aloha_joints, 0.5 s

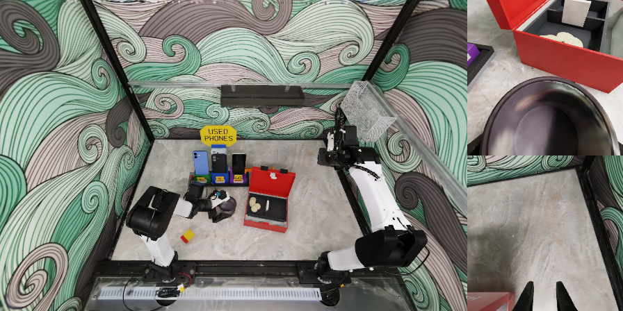R joints 0 85 89 -58 6 8, 378 -324 273, 60 -11 -80, -18 -98 0, 23. L joints -17 101 29 23 49 40, 271 87 31, 18 -85 -49, -97 -23 3, 93. Camera -120 60 894, 64 0 -77, 0 -100 1
[-0.294, 1.771, 0.506, 0.400, 0.857, 0.693, 0.99, -0.002, 1.483, 1.548, -1.005, 0.106, 0.145, 0.24]

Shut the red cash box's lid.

[-0.213, 1.622, 0.521, 0.090, 0.925, 0.815, 1.00, 0.232, 1.571, 1.714, -1.315, 0.207, 0.439, 0.35]
